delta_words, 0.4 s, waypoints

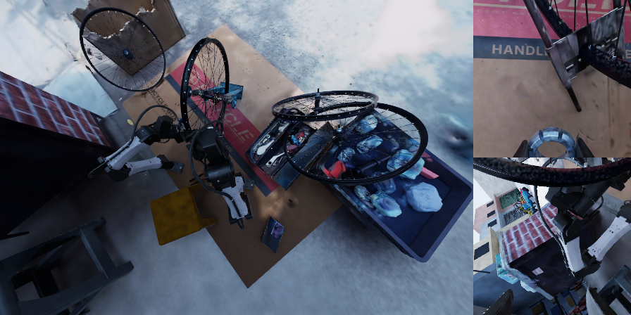R -258 513 173, -85 30 43, 3 85 -53, 61. L -403 821 318, 44 85 28, 64 -8 -76, 38. Camera 1003, -11 98 19, 99 11 0

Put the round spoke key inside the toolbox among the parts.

R tipaway 0 L right 15 up 102 near 81 tipaway 3 tipright 30 close 10
